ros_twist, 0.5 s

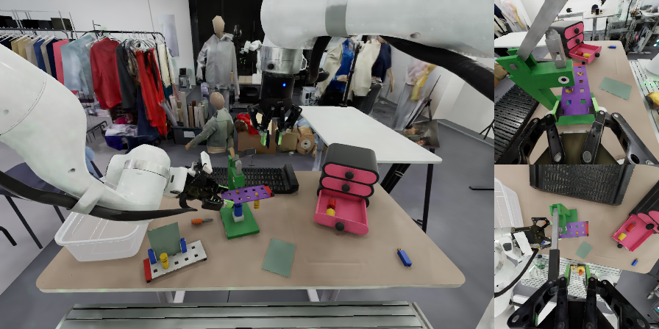R 422 -69 353, 1 4 -100, 20 -98 -3, 32. L 458 49 130, 25 -85 -46, -96 -28 -1, 71. Camera -118 11 589, 86 -3 -50, -2 -100 2

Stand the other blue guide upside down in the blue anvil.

right_twist: {linear: {x: -0.019, y: -0.130, z: -0.072}, angular: {x: -0.02, y: 0.17, z: -0.11}}
right_gripper: {position: 0.032}
left_twist: {linear: {x: -0.013, y: -0.005, z: 0.001}, angular: {x: 0.00, y: 0.00, z: 0.00}}
left_gripper: {position: 0.031}
